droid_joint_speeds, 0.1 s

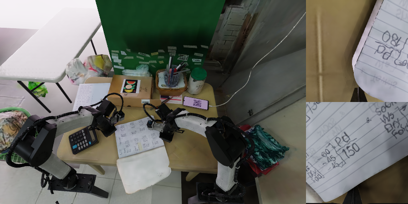R joints 43 111 71 -43 -9 -31, 254 -82 17, -2 19 -98, 96 -27 -7, 0. L joints -25 94 51 -36 3 20, 270 216 22, 14 -11 -98, -71 -71 -2, 0. Camera -98 -39 877, 56 3 -83, 7 -100 1

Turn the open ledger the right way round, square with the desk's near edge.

[-0.04, -0.06, -0.11, -0.08, -0.04, -0.05, 1.00, -0.16, 0.06, 0.08, -0.03, -0.08, -0.16, 1.00]
